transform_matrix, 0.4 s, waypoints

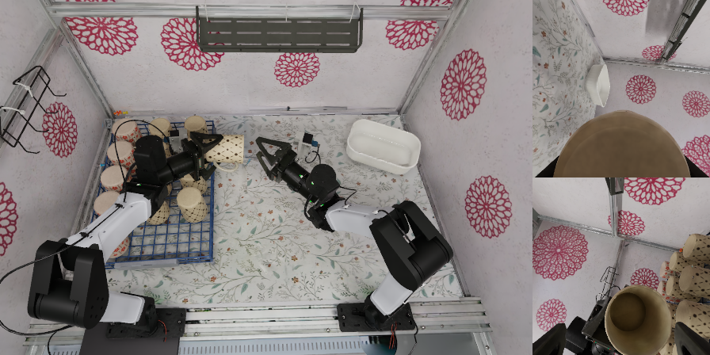R 380 -7 267, 65 74 18, 26 0 -97, 91. L 392 109 254, 58 -79 -19, 17 -11 98, 75. Camera -104 0 913, 52 -2 -85, -3 -100 1
right matrix: 0.718 0.259 0.647 0.380 -0.670 0.003 0.742 -0.007 0.190 -0.966 0.175 0.267; gripper: 0.091
left matrix: 0.798 0.175 0.576 0.392 0.597 -0.111 -0.794 0.109 -0.075 0.978 -0.193 0.254; gripper: 0.075

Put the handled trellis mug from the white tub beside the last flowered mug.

right matrix: 0.723 0.237 0.649 0.342 -0.666 -0.009 0.746 -0.050 0.183 -0.971 0.152 0.252; gripper: 0.092
left matrix: 0.865 0.021 0.501 0.350 0.461 -0.425 -0.779 0.157 0.197 0.905 -0.378 0.262; gripper: 0.034
